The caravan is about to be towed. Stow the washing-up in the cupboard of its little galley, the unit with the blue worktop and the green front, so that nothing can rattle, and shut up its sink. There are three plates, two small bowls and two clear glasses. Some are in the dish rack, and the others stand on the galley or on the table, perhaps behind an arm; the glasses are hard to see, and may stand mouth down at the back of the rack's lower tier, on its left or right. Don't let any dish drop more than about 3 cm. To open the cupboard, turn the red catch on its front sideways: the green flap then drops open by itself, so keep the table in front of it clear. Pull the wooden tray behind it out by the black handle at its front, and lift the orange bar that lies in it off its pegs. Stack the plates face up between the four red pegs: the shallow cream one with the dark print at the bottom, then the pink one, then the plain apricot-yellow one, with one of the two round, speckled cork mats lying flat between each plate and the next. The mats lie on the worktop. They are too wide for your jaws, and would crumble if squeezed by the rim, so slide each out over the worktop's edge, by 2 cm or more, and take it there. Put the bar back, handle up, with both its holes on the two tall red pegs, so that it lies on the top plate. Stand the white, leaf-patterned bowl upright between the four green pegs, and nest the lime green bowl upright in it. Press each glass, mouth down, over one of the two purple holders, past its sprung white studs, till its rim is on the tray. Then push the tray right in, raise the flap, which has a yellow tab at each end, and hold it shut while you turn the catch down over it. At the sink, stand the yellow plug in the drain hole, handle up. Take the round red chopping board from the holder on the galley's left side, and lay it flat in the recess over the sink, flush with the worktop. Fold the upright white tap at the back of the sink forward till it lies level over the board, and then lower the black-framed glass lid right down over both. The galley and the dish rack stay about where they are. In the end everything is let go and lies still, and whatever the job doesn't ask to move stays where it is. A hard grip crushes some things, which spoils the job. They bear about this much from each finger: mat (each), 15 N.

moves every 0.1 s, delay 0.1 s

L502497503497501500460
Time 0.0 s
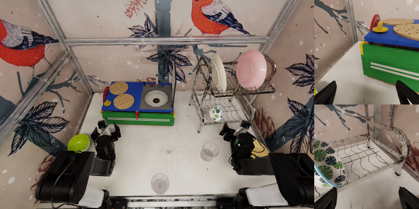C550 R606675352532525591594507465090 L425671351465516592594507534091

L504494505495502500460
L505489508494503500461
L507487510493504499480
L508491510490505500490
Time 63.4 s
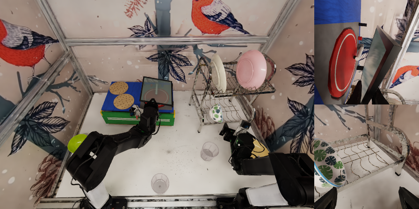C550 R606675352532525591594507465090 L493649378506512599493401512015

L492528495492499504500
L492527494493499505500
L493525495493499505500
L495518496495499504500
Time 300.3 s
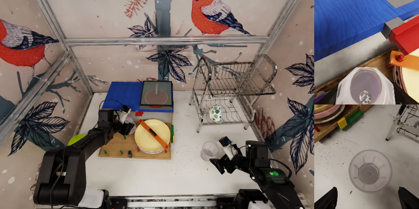C550 R572676312457571556579501561089 L456677361537565566586503449069

L497515491493498501490
L497515491493498501490
L497515491493498501490
L497515491493498501490
L499501496493498501520
L501487500493499501520
L498476499495498501514
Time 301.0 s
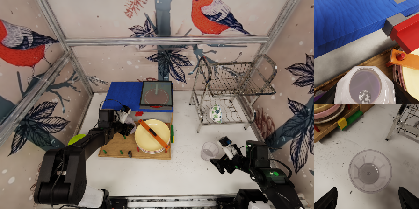C550 R572676312457571556579501561089 L456679360537568563586501449080

L496457503
R499505505500502499500 L495452499504498501500
R498511510500503499500 L493449496504499501500
R496515514499503499500 L492447495505499501500
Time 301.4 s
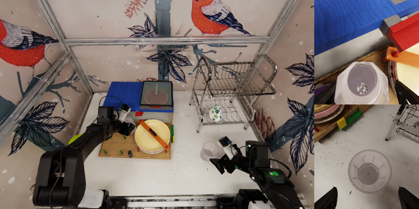C550 R572677313458571556580500560089 L456674358537572559586497449087

R494516516499503500500 L491448492505499501500
R494511518502503500500 L491452489505500501500
R494506518504503500500 L493455490505501501500
R495503517504503500500 L495459492506501501500
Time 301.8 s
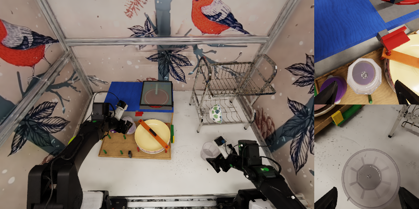C550 R570683316458573554580502560089 L453666355535572559587498451087

R497499514504502500500 L497465496506502501500
R497501511503502500500 L498467496506502501500
R497501509 L497466498506502500500
R496503508 L497464498507501500500
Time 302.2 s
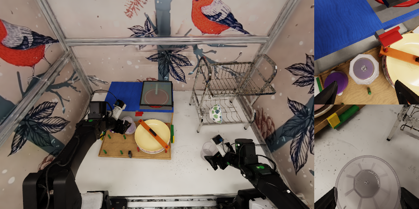C550 R569684319459572556581500559089 L452662353535573558587497451087

R497503508 L498463499508501500500
R497504507 L499464498508501501500
R497503507 L498464499508502501500
R496502506 L498466499508502501500
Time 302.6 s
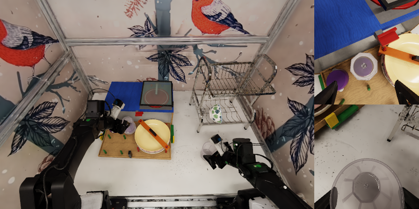C550 R568686320459572556581501559089 L451660352535574558587496451087

R497500505 L498469501508501501500
R498499504 L500471501508501500500
R499500503 L500472502508501500500
R499500502 L500472503509501500500
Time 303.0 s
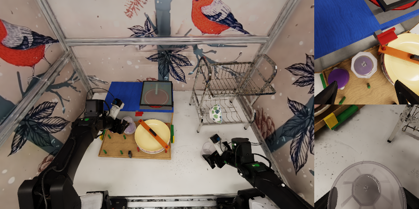C550 R568686321459572556581500559089 L451658351535574557587496451087

L500472503509501501500
L500475503508501501500
L500484503505501500500
L500495501
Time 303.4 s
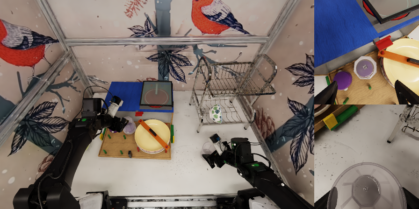C550 R568686321459572557581500558089 L451652352535570562587500451087

L500502500
L500503500
L500503500
L500503500
L500503500
L500503500
L500502500
L500503500
L500503500
L500502500
hold
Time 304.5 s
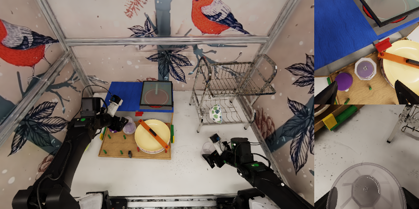C550 R568686321460572557581500558089 L451651352536569563587500450087

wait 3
R500500500500500500491
R500500500500500500491
R500500500500500500482
R500500500500500500482
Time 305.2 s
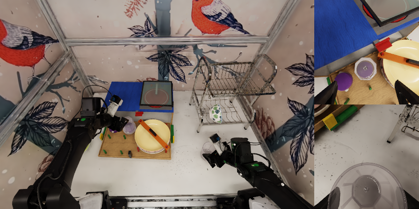C550 R568686321459572557581500558080 L451651352536569563587500450087

R500500500500500500482
R500500500500500500491
R500500500500500500491
R500484500500500500491
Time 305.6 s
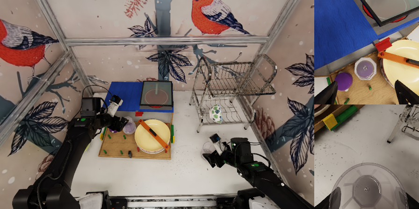C550 R568686321459572557581500558079 L451651352536569563587500450087

R500467500
R500452500
R499438504503500501490
R498449505504500501490
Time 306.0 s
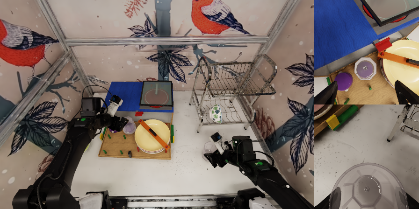C550 R568681320460574554582501558079 L451651352536569563587500450087

R498469502503500501490
R499486500
R500489501
R499485505504500502490
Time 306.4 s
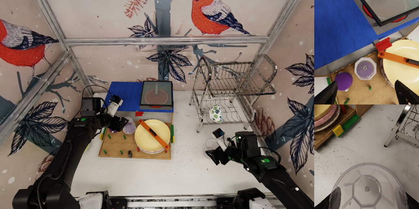C550 R568674320461575553581502558079 L451651352536569563587500450087

R498483507506500502490
R498483508506500502490
R499484507506500502490
R499488506504500502490
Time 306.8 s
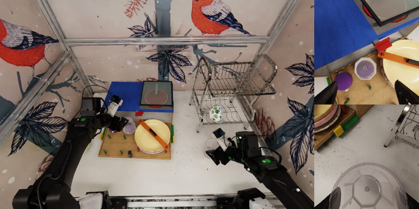C550 R568673320460574554582501558079 L451651352536569563587500450087

R499493504
R498497502
R498498502
R499498502
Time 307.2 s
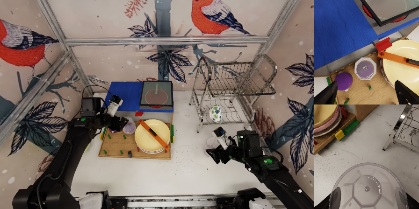C550 R568671321460572556581500558079 L451651352536569563587500450087

R499499502
hold
hold
hold
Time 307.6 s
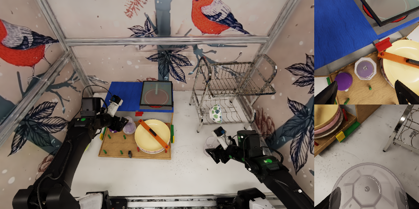C550 R567670321459571557581501559079 L451651352536569563587500450087

hold
hold
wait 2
R487493499498501507490 L501510501502501494500
R473487498496502515490 L503518503504502487500
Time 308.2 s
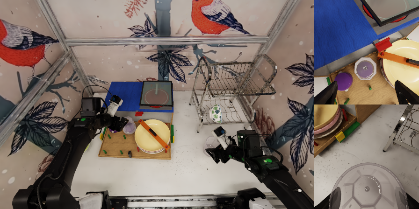C550 R567670321459572556582502558079 L451652352537569562587500450087

R462479499495502521490 L501513504506501481500
R456474500495503525490 L499496507510500478500
R469479502496503519490 L501482511511500483500
R469475505495504520490 L498468509513499483500
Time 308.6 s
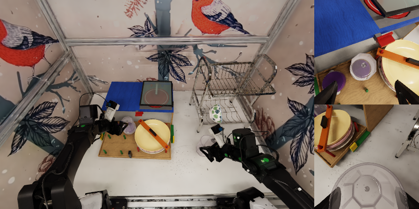C550 R557666321447566554580518557079 L449659351545563563587486452087

R466471508494504522490 L495459505513498481500
R456463510494503525490 L489450499513496478500
R452458512495502527490 L487442496513496477500
R451454515495503528490 L490434491514497476500
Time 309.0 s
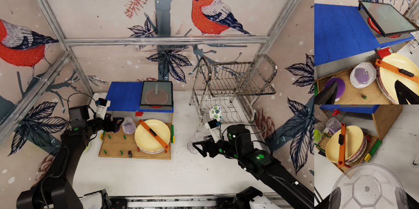C550 R546659322437559551577538552079 L445650352551548571586474456087

R451451517495503529490 L491431488514498476500
R450449519494503529490 L493426483514499476500
R449447521495503529490 L495423479514500476500
R448446522495502530490 L501427476514502478500
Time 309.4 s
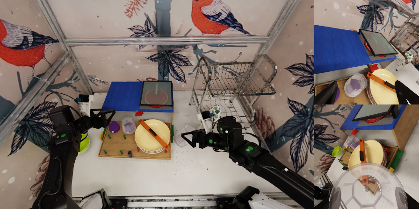C550 R531648327425546548566560545079 L439632349554526580581458458087

R448445521496502530490 L506432474514504480500
R452448519497502529490 L510449477511506484500
R456450517498502528490 L511464481509506487500
R466455515499503524490 L510475487507505491500
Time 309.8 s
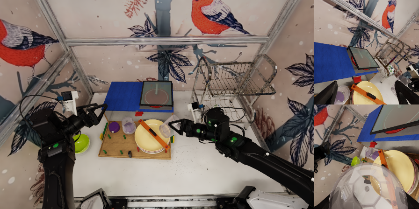C550 R515638333416531545549578538079 L440614342559506581571449452087

R467455515499503524490 L510481488507504492500
R466454515499504525490 L511482487508503494500
R471459512500504522490 L510484489507503496500
R471459511500504524490 L512485488508503496500
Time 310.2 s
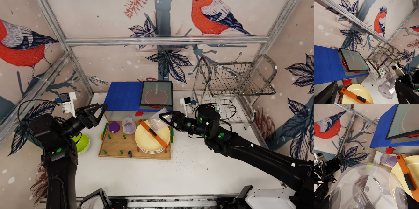C550 R504631337412518543534589531079 L443611339562497578563443448087

R470457511498505526490 L514488487509504496500
R467455511497505529490 L517493485509505495500
R468454509497505531490 L519492484509505495500
R475454505496505532490 L520491483510505495500
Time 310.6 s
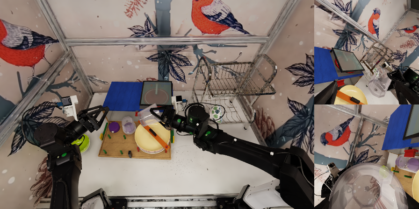C550 R491626340410503543514597522079 L447612336566490574556441442087

R479454503496506533490 L521492482511505495500
R486455500495506532490 L519493483511505494500
R491457499496506530490 L516492485511503494500
R497460498497506526490 L512490488511502494500
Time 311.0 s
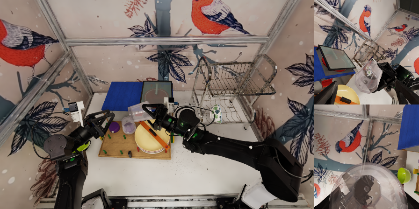C550 R483622340411489545494599513079 L453614331571484568548441436087

R502465500500506521490 L507488492510499496500
R503468499500506518490 L504489494509498496500
R503471499500505517490 L503490495507498495500
R501474498500505516490 L504493495506498495500
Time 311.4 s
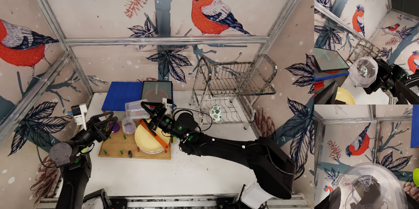C550 R482618340415479547480598508079 L457614328574478564544443430087

R501476497499504516490 L504494495506498495500
R501477497499504515490 L504494496506498495500
R502476497499504514490 L503493496506498495500
R503477498501504512490 L500492498506497495500
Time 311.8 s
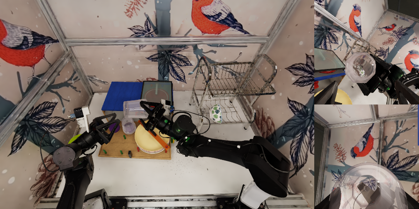C550 R480617339417474549472596504079 L460614326575476562540443428087

R505478498502504510490 L498492500505496496500
R506481499503504508490 L496492501504496496500
R505483499503504507490 L496493502503496497500
R505484499503504507490 L496493502503496497500
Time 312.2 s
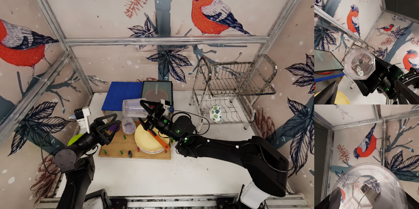C550 R480615339418471549468595503079 L460614326575474561539444427087

R505485499503504506490 L496494502503496497500
R504486498502504505490 L497495502503497497500
R503489498502503504490 L498496501502498498500
R502493499 L499498501
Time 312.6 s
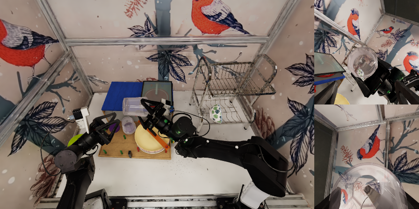C550 R480612339421466551464593506079 L459613326573470562540445427087

R502496500
hold
hold
hold
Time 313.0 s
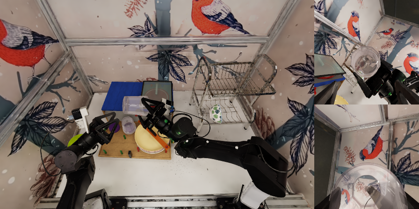C550 R481611339422464552462592507079 L459612326572470562540445427087

hold
L507498505
L514495511
L518492517
L516488521
L512487523502496502500
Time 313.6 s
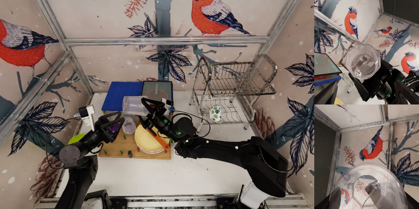C550 R481611339422464552462592508079 L465612328575470559537444426087

L509491522501496502500
L507492519501496502500
L504492513502496502500
L504491510502497502500
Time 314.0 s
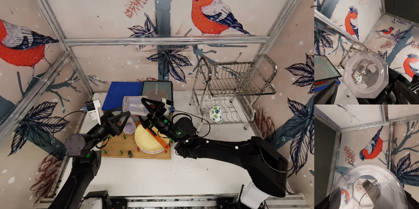C550 R481611339422464552463592508079 L469611333574471561537443427087

L504490509503498502500
L505490509503499502500
L506490508503499502500
L506489507503499502500
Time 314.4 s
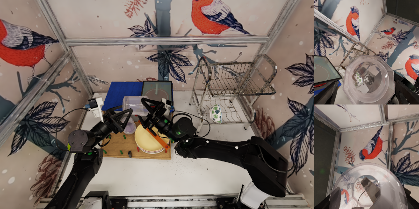C550 R481611339422465552463593507079 L471610336573471562538443428087

L506488506503499502500
L503489505504499502500
L501491504503499502500
L500492502503499502500
